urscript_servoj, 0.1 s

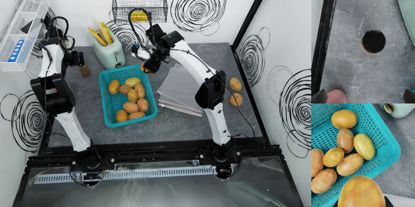R joints 33 128 135 -72 -15 -31, 402 31 207, 20 44 -87, 93 -36 3, 47. L joints 13 117 109 -57 0 2, 479 422 168, 41 9 -91, 20 -98 0, 91. Camera -198 27 901, 49 -3 -87, -5 -100 1
servoj([0.5847, 2.2316, 2.3489, -1.2529, -0.2617, -0.5443]) # right
rq_move(123) # right
servoj([0.2344, 2.0407, 1.9046, -0.9998, 0.0073, 0.0337]) # left
rq_move(0) # left

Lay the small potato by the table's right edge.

servoj([0.5156, 2.1551, 2.2970, -1.2873, -0.2198, -0.5342]) # right
rq_move(204) # right
